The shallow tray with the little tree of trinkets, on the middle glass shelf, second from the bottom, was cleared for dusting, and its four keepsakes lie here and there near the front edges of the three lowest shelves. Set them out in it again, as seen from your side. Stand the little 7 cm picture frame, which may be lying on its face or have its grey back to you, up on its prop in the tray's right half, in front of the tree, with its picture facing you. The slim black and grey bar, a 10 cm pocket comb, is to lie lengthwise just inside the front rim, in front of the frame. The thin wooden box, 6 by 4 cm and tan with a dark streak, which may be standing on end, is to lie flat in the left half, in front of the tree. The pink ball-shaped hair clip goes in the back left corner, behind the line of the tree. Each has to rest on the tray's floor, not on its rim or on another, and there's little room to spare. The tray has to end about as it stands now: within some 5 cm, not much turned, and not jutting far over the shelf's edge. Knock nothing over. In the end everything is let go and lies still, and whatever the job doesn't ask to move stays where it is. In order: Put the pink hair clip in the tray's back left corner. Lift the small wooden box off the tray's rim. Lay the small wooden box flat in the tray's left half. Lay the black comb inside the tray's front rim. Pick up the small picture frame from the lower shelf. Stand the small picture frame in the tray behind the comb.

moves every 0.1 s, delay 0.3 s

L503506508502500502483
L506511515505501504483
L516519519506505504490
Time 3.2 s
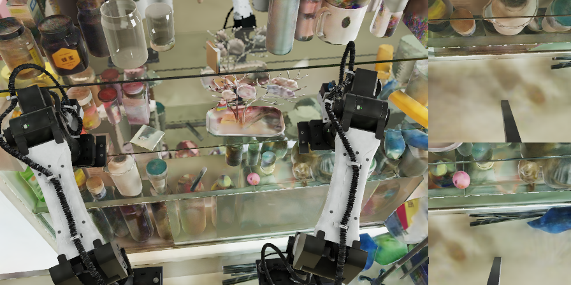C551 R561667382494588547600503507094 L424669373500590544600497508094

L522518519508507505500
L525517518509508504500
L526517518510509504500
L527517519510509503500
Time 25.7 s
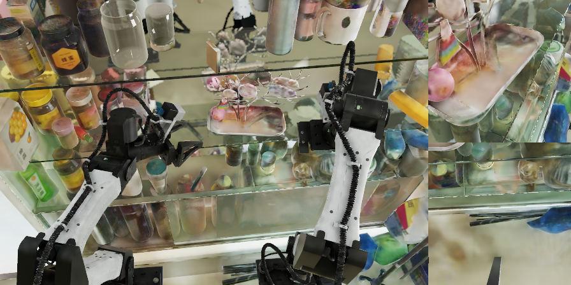C551 R561667382494588547600503507094 L485670396582523552553501415077

L499435470494503492500
L502433477495505491500
L505433496498506492500
L507434513501506492500
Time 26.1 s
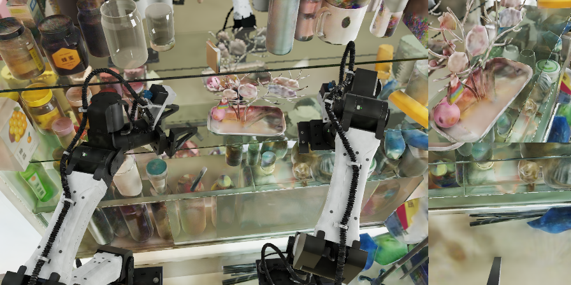C551 R561667382494588547600503507094 L483648389582520554555501416077

L508458527500505495500
L506477529500503497500
L503485522501503498500
L501480513505503498500
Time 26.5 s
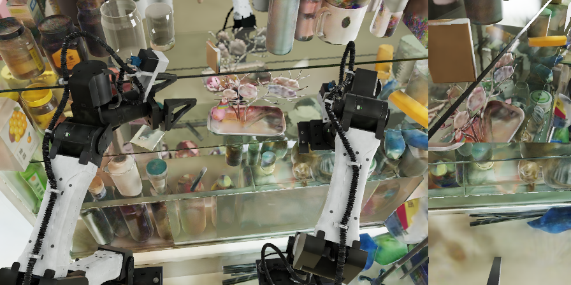C551 R561667382494588547600503507094 L485627390585513552552503415077

L500474506507503497500
L501480504506503498500
L501485503504502498500
L501488503503502498500
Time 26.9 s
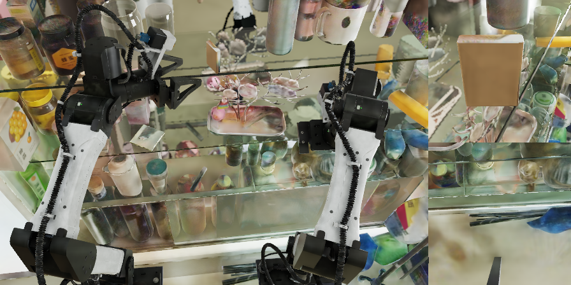C551 R561667382494588547600503507094 L487627402585516551552499414077

L501489502503502498500
L501488502503502498500
L501488503503502498500
L501488503503502498500
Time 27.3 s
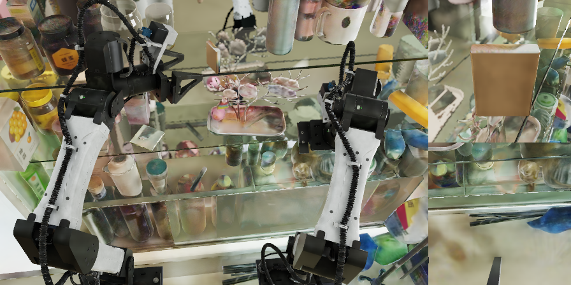C551 R561667382494588547600503507094 L487628405585516551552498414077

L501488500503502498500
L500486497504502498500
L500485495504502498500
L500485494504502498500
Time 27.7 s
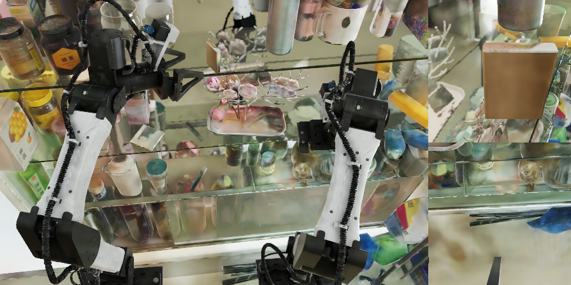C551 R561667382494588547600503507094 L488629407585518550552496414077

L500486495504502498500
L500487495504502498500
L500488495503502498500
L500490496503501498500
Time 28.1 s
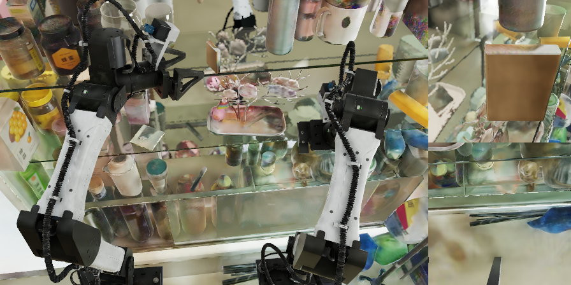C551 R561667382494588547600503507094 L488628407585517550552497414077

L499492497
L499495498
L499496499
L499497499
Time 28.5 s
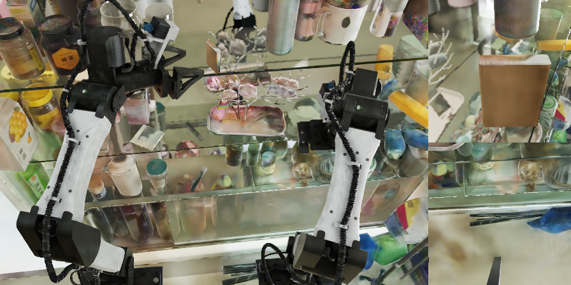C551 R561667382494588547600503507094 L488626406586516549550498414077

L499498498
L499499498
L499500498
L499500498
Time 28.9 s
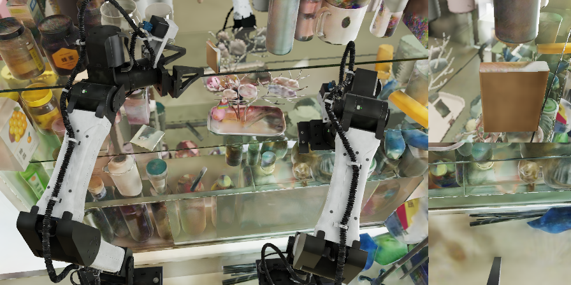C551 R561667382494588547600503507094 L488625407586514550550499414077

hold
hold
L500503500
L500503501
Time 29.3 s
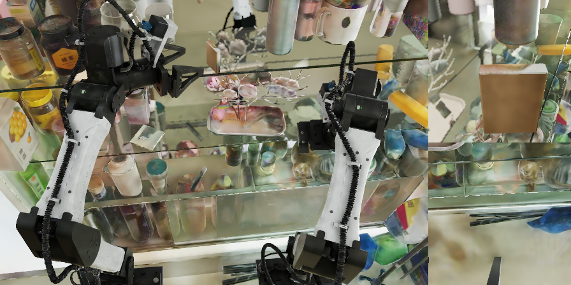C551 R561667382494588547600503507094 L488625406586514550550499414077

L500504502
L500504502
L500503501
L500502501
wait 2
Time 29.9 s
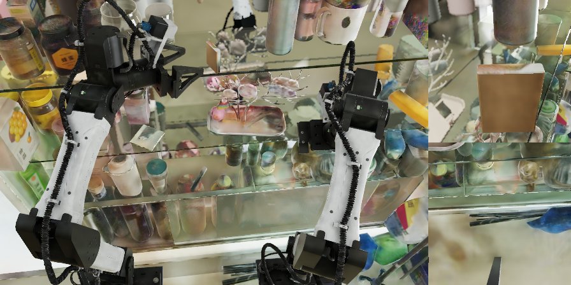C551 R561667382494588547600503507094 L488625406586514550550499414077

L507498508502498500500
L514495514504497499500
L521497517503497499500
L525501518502499499500
L523506519
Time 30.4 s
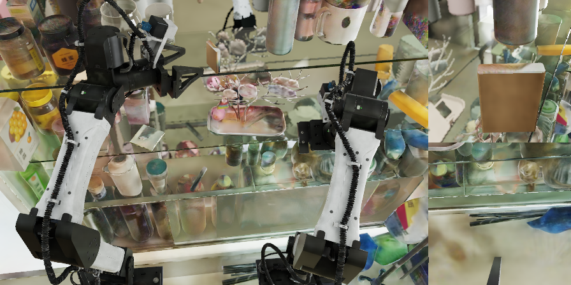C551 R561667382494588547600503507094 L489624406586512550551500414077

L518506519
L516505516
L514505515
L512505514
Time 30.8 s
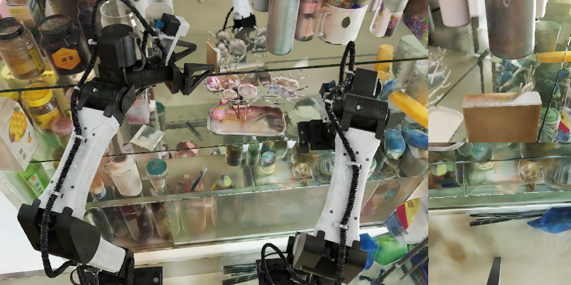C551 R561667382494588547600503507094 L495624408586511549549501413077

L511507513
L511508512498499501500
L513509511
L514511512497500501500
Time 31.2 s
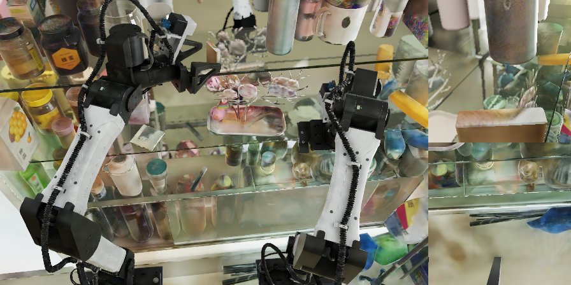C551 R561667382494588547600503507094 L497624410586510550550502413077

L512509511
L509506510
L507504509
L507504508
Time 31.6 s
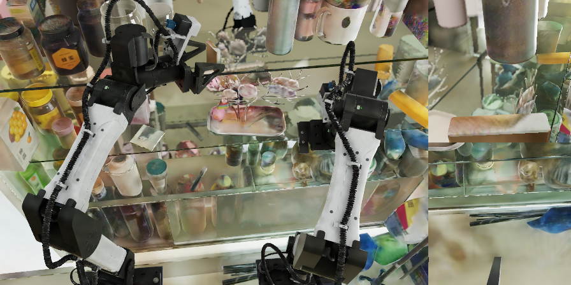C551 R561667382494588547600503507094 L500626411587511549549501413077

L507504508
L507504508
L505503507
L502501505500499500460
L500497502501500500460
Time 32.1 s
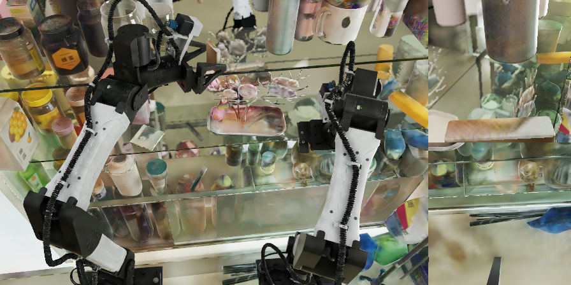C551 R561667382494588547600503507094 L501627412587512549549500413077

L500495499501500500475
L500496499501500500493
L500496498501500500493
L500496498501501500493
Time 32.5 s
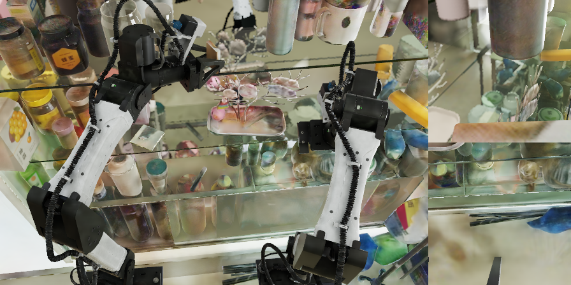C551 R561667382494588547600503507094 L501628413586513550550500413043

L500497498
L500498498
hold
hold
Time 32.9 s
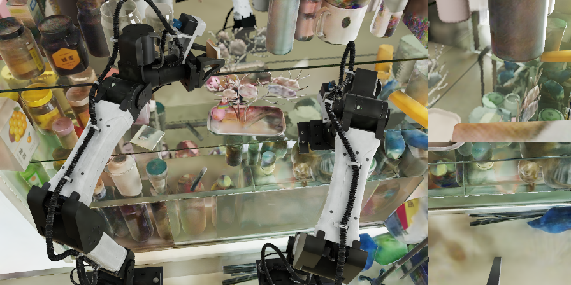C551 R561667382494588547600503507094 L501627413586512550550500413043

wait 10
R491491503505502505500 L495496497498500501490
R482483507510504510500 L490490495496500502490
R470477502511506516500 L490486483496500501490
R460471497512506520500 L490489473496499500490
R467474495510506517500 L493498474496499500490
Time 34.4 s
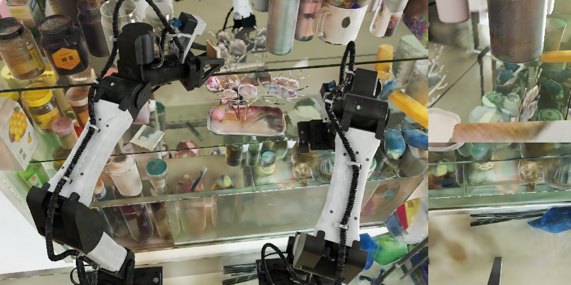C551 R560667383493588547600505505094 L501626412586514549550499413043

R467475488508505517500 L493486471502499496490
R467477483505504517500 L494476471507499492490
R464477479503502518500 L495472473509499490490
R466473474503502519500 L498470476512500487490
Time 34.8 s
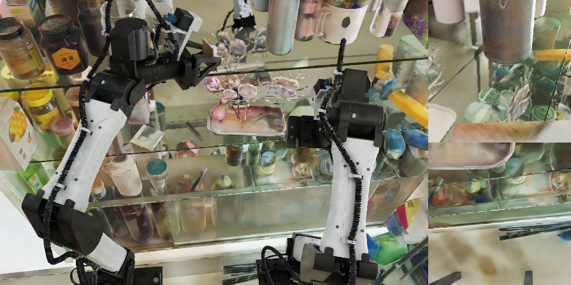C551 R551662382484583554598517503094 L499623408586515549550498413043

R469471471503502519500 L499471479514500485490
R474474473502502516500 L500476482513500485490
R476472474503501517500 L499478480514501483490
R480470475502500516500 L497479476515501481490
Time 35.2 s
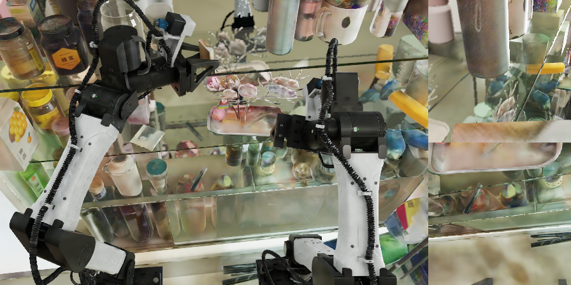C551 R540655377472577558595531505094 L498618400587506548548501413043

R486471479503501515500 L495481475514500481490
R486467484504501515500 L493480470514500480490
R485466490503500516500 L491481467514500478490
R485464494504501515500 L490485469513500479490
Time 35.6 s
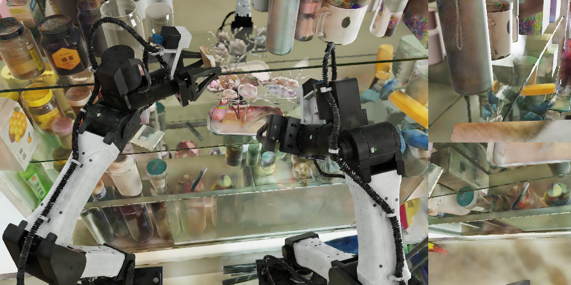C551 R531645368456568559588546513094 L500618395589492545545502411043

R485461498504501516500 L489485468513500478490
R481460498503498517500 L488484467513500477490
R485460503503501517500 L487486469511500479490
R483460503503500516500 L487486470510500480490
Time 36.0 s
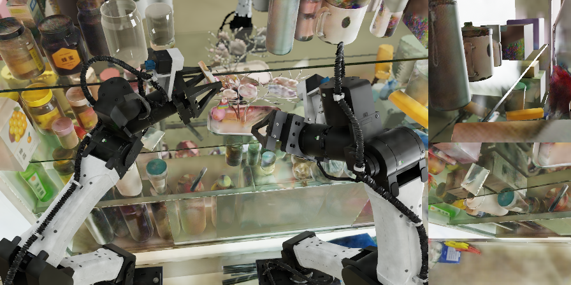C551 R525634361441558556578559521094 L500619385588473540542505410043

R481463501503498514500 L487488474509500482490
R482466503503498513500 L488492477507500484490
R486471507502501511500 L489494482505500486490
R490475508502503510500 L489494486503499488490
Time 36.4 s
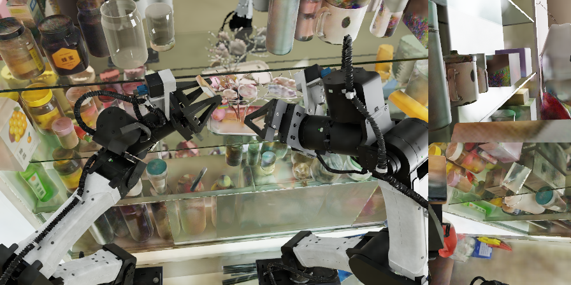C551 R519624359430549552567569526094 L500619376585459533539507408043

R489479506502501508500 L491496488502499490490
R489482504502499506500 L492499491501499492490
R490484505502499505500 L494502493500499494490
R489486504502499504500 L494503495499499495490
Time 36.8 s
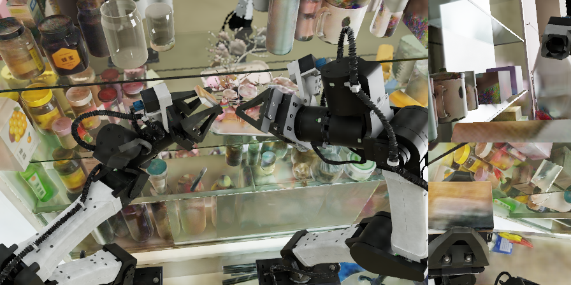C551 R516620359426545550562573527094 L500619372583452529538509408043

R489489501502498504500 L495504495499499495490
R489488500502497504500 L495504495499499495490
R492488503502499504500 L495504495499499495490
R494488505502501504500 L494501497499498495490
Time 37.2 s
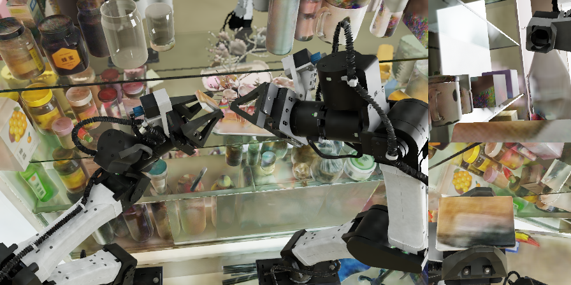C551 R513617359423543547560575529094 L500620370582451527536509407043

R495491504502501503500 L493499498499498495490
R497492503502501503500 L492498498500497495490
R498491503502501504500 L492498498500497495490
R499491504502502504500 L492499498499498495490
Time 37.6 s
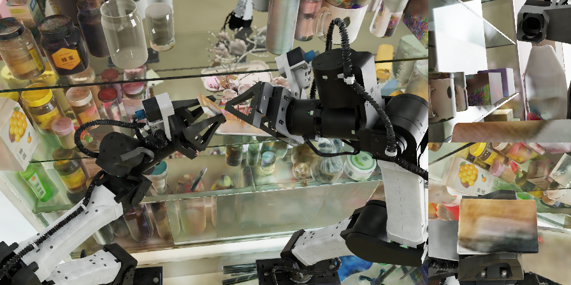C551 R511616358422543545559575530094 L501622369583451526535509407043

R499491504502502503500 L493498499499498496490
R499491503502501503500 L495498500
R499492503502502503500 L498499501
R499496503
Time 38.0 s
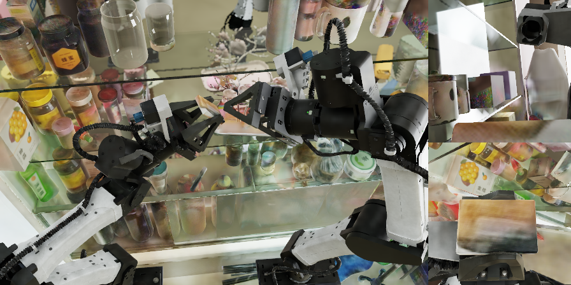C551 R511616358421543544558575530094 L500622369581449527536508407043

R500499503 L501502501
L501502500
R500502501
R500502500
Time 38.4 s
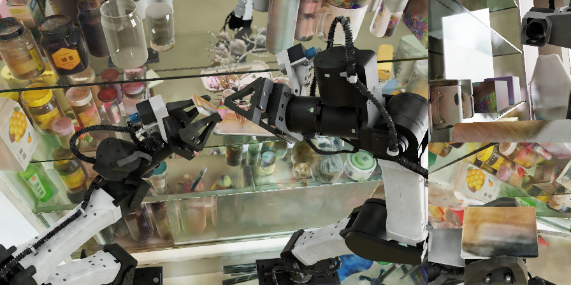C551 R511614359421540546557577531094 L499621369580447529538507408043

hold
hold
hold
hold
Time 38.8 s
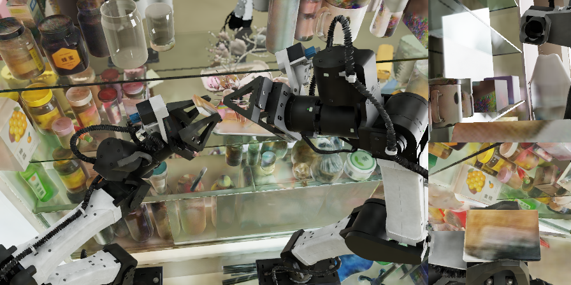C551 R510614359421540547557576531094 L499621369580447529538506408043

hold
R491499504501498501500
R482499510503498502500
R480504511501498500500
R481507510500498499500
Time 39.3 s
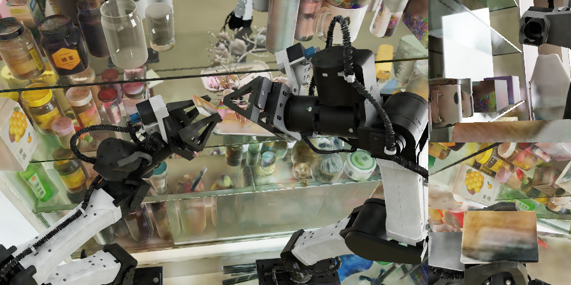C551 R510614360421540547557576530094 L499621369580447529538506408043

R488502505
R492501503
R496499501
R497499502
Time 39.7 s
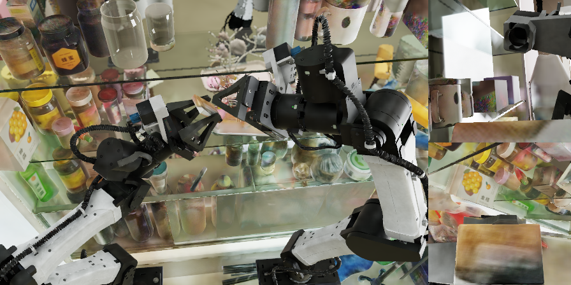C551 R505617363422542546558576530094 L499621369580447529538506408043

R497500501
R497500501
R492499505501500501500
R488497509502500503500
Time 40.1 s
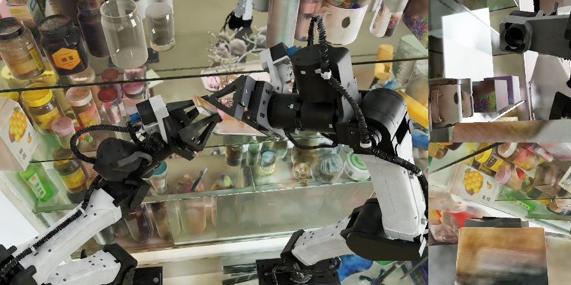C551 R504617363421541546557576531094 L499621369580447529538506408043

R484501511502500503500
R484502511
R488501508
R491499505501500502500
R493500503501500501500
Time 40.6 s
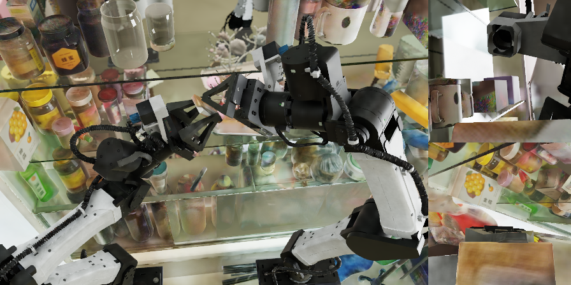C551 R501618365421541546557576531094 L499621369580447529538506408043

R494502503500500500500
R494506504499501498500
R495507504
R495507504
